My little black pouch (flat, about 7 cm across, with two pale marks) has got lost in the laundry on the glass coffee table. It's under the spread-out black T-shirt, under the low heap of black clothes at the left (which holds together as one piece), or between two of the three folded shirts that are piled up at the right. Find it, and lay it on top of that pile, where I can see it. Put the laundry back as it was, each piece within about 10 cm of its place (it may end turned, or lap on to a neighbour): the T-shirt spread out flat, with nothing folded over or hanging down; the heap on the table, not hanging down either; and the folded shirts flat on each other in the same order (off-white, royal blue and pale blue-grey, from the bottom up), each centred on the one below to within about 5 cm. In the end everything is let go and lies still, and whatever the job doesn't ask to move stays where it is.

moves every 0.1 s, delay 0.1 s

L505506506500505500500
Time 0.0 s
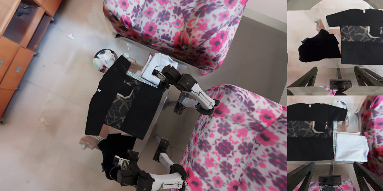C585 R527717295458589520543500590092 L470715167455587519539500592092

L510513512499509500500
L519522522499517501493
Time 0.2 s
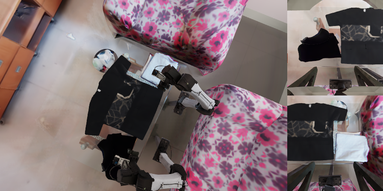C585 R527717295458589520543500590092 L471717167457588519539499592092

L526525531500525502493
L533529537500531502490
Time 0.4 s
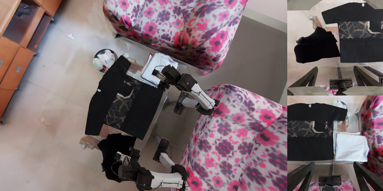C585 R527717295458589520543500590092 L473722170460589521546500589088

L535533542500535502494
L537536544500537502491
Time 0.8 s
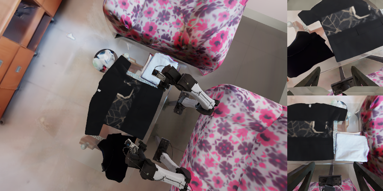C585 R527717295458589520543500590092 L484736183469590532573501568076

L538537543501536501494
L539537542501536501491
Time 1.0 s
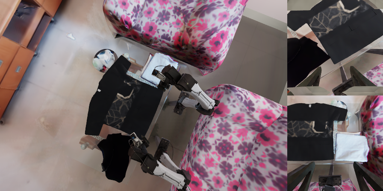C585 R527717295458589520543500590092 L491745192478590537587501549069

L538536542501536500494
L539537541501536500491
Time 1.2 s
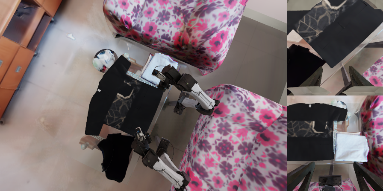C585 R527717295458589520543500590092 L496750197483590539593502536065

L539539541500536499494
L540542540499536498491
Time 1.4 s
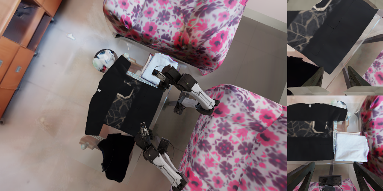C585 R527717295458589520543500590092 L501756204490590542598502518060

L540542540499536498493
L538539537499534498492
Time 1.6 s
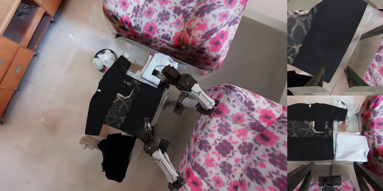C585 R527717295458589520543500590092 L507764210498591541600502500054

L537536533500533498495
L530528526501527498495
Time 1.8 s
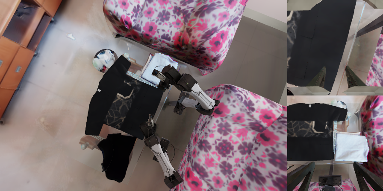C585 R527717295458589520543500590092 L512771217506592539599501483049

L526521520501522498500
L517510513502515498500
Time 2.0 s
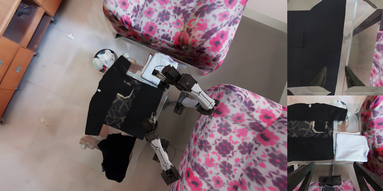C585 R527717295458589520543500590092 L517777221512592537595500468046

L511503508502510499500
L507499506503506499500
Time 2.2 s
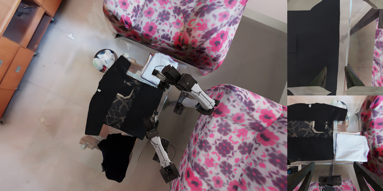C585 R527717295458589520543500590092 L518778222514592536594499465046

L506498506503505499500
L506498506503504499500
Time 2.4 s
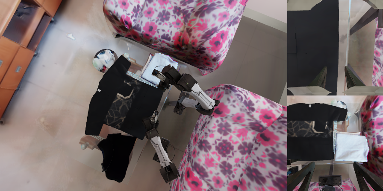C585 R527717295458589520543500590092 L518778222514592536593500464046

L506498505503504498500
L505498504502503498500
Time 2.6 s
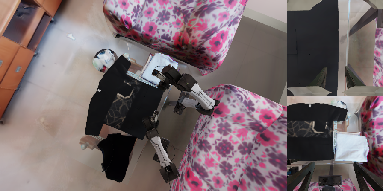C585 R527717295458589520543500590092 L519778222515592537593500462046

L503499502
L502499502
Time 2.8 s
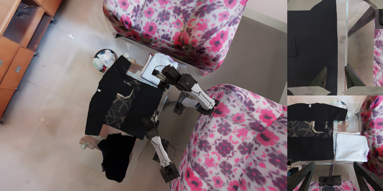C585 R527717295458589520543500590092 L520778223517591537592499461046

L501499501
hold
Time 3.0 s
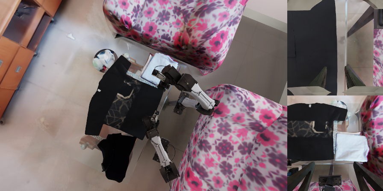C585 R527717295458589520543500590092 L520778223517591537592499460046

hold
hold
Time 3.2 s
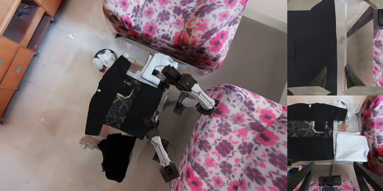C585 R527717295458589520543500590092 L520778223517591537592499460046

L500508503
L501516505
L504528504
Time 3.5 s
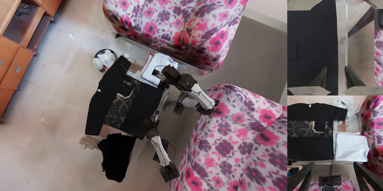C585 R527717295458589520543500590092 L520779226516590540591501460046

L506535500496499499500
L505532498496498499500
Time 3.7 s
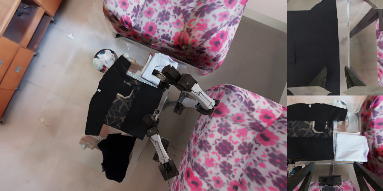C585 R527717295458589520543500590092 L520784227517590540591501458046

L503526496496498499500
L501522495497497500500
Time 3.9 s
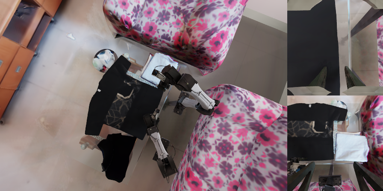C585 R527717295458589520543500590092 L521788227518590539591501458046

L500521494497497500500
L500515493496497500500
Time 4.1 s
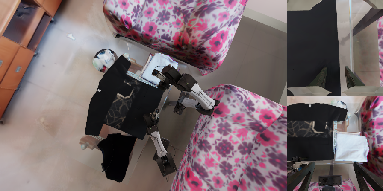C585 R527717295458589520543500590092 L521790228517590540591501458046

L500510492496498500500
L500507493496498500500
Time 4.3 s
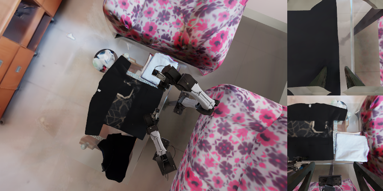C585 R527717295458589520543500590092 L521792228518590540591501458046

L500507493497498500500
L500507493497498500500
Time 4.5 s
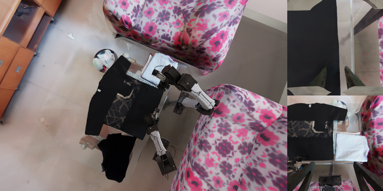C585 R527717295458589520543500590092 L521792228518590540591501458046

L500507493496498500500
L500506493496498500500
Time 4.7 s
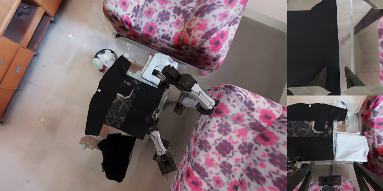C585 R527717295458589520543500590092 L521792228518590540591501458046

L500506493497498500500
L500505494497498500500
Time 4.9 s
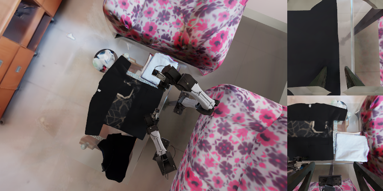C585 R527717295458589520543500590092 L521792228517590540591501459046

L500505494497498500500
L499504494
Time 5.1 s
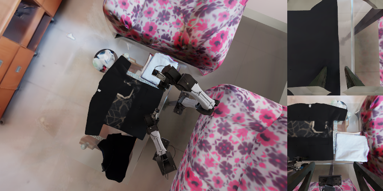C585 R527717295458589520543500590092 L521792227517590539591500459046

L500504495
L500503496
